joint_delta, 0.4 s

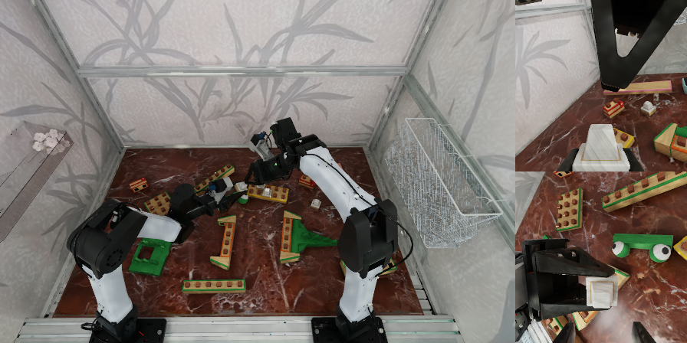R joints 24 107 102 -57 -32 3, 373 -40 238, 16 65 -74, 54 -68 -49, 41. L joints -28 108 43 65 32 16, 377 0 187, 49 -87 0, -84 -47 -27, 30. Camera -130 -57 876, 64 0 -77, 0 -100 -1

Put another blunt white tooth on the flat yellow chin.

R518515481547511523499 L500500500500500500470
